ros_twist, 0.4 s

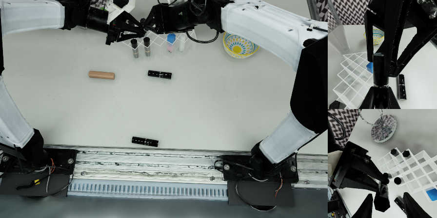R 346 -3 167, 32 67 -67, 49 -72 -49, 47. L 348 37 135, 0 -94 -34, -100 0 0, 19. Camera -118 -41 699, 38 1 -92, 4 -100 1

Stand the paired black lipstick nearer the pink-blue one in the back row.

right_twist: {linear: {x: 0.000, y: -0.001, z: 0.001}, angular: {x: 0.00, y: 0.00, z: 0.00}}
right_gripper: {position: 0.048}
left_twist: {linear: {x: 0.000, y: 0.001, z: 0.000}, angular: {x: -0.01, y: 0.01, z: 0.00}}
left_gripper: {position: 0.006}
